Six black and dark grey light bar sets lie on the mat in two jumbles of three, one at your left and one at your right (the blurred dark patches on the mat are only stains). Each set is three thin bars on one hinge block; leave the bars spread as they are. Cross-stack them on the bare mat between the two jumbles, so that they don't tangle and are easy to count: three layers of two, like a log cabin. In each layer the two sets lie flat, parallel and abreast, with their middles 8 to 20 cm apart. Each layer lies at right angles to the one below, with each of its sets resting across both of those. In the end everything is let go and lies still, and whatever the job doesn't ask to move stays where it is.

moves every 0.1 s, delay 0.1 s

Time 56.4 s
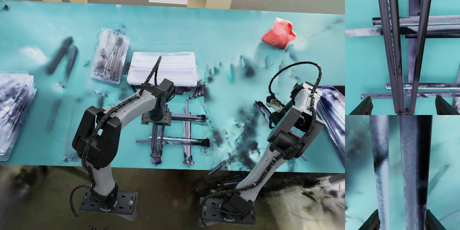C558 R626704366501600503593498537056 L489696360500599513600500495077

R451473498502508500490 L467461491508501502500
R451482495501509500490 L464465489507502503500
R454485496502510500490 L462467488507502503500
R456482499504511499490 L462468489507502503500
R458481502506511498490 L462468489507502503500
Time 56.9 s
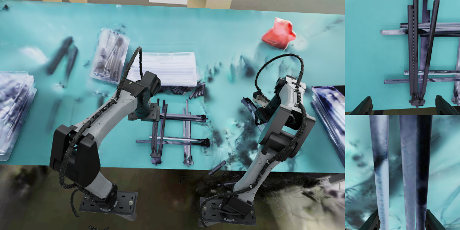C558 R607700366499600499595501532056 L477682357503597522600498495077

R458480504507511497490 L463469489507502503500
R458481504507511498490 L464469488507503503500
R458483504507511498490 L465470488508503503500
R459484504507512498490 L467471487508503503500
R458484503507512499490 L472475489507504502500
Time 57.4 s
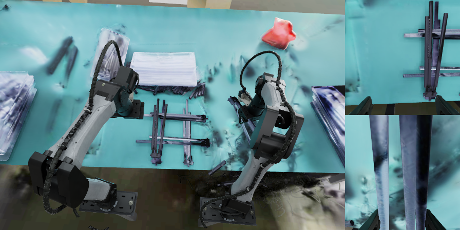C558 R589699366499600498597502525056 L464670355502595532600499496077

R458484504507512499490 L477479490506504501500
R458484504507512499490 L485485493504504501500
R457484504507512499490 L491488495504504501500
R457485503507511500490 L496491497503504501500
R457485502507511500490 L498492499503503500500
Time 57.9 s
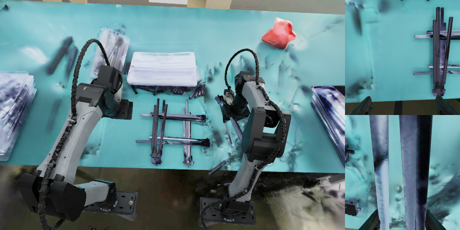C558 R570699367499600498599501517056 L456664353501593537600501495077

R457486502507512500490 L499493499503502500500
R457487503507512501490 L499493500
R457489503508512501490 L499493500
R457490503507512501490 L499494500
R457493503507512501490 L499494500
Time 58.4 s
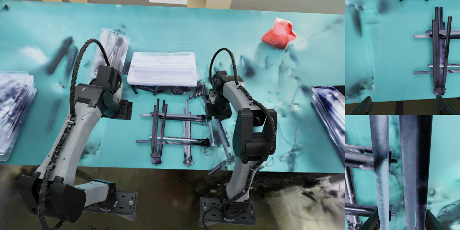C558 R552699367499600498600501509056 L456664352502592538600501493077

R458494504507511502490 L499496501
R470495505506510502490 L499498501
R475497506506510502490 L500499502
R477500507505509502490 L500499502
R476501508505508502490
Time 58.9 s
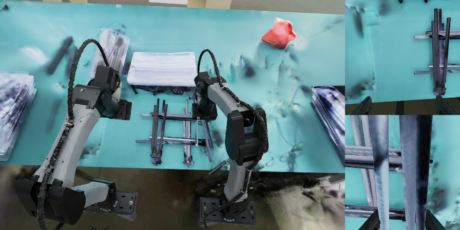C558 R539700366499600500600501502056 L455663352502592539600501493077

R478500508505506502490
R481498509506506502490
R485496510506506503490
R486496510506505503490
R486497510505505503490
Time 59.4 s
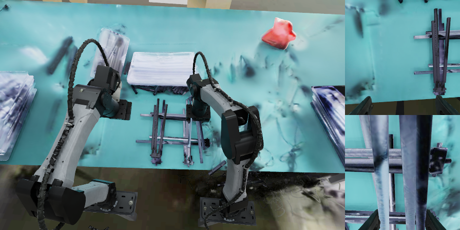C558 R533702366499600500600501497056 L455663352502592539600501493077

R485497509505504502490
R485497509506504502490
R486496509506503502490
R489495509506503503490
R493495509505503503490
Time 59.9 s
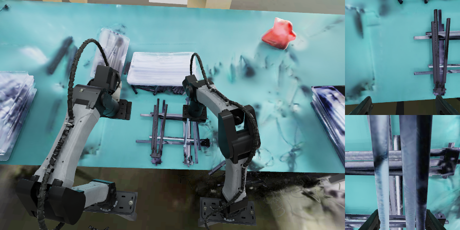C558 R529704366499600500600501494056 L455663352502592540600501493077

R494495508505502502490
R495495508504502502490
R495494507504502502490
R495494507504502502490
R495494507504501502490
